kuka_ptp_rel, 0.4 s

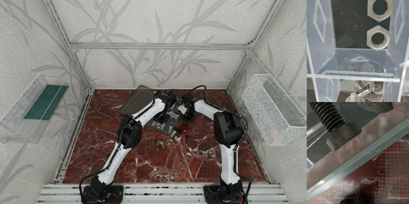R joints 18 126 93 -48 -1 -7, 425 -164 14, 14 7 -99, 43 -90 0, 20. L joints -39 143 134 -80 -7 -12, 390 16 61, 8 8 -99, -44 -89 -11, 18. Camera -117 51 886, 63 0 -77, 0 -100 0

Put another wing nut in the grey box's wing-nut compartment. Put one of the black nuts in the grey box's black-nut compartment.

R: GRIP(6.5)
L: PTP_REL {A1 -0.03, A2 -0.39, A3 -3.13, A4 2.72, A5 -0.06, A6 -0.03}
L: GRIP(0.0)
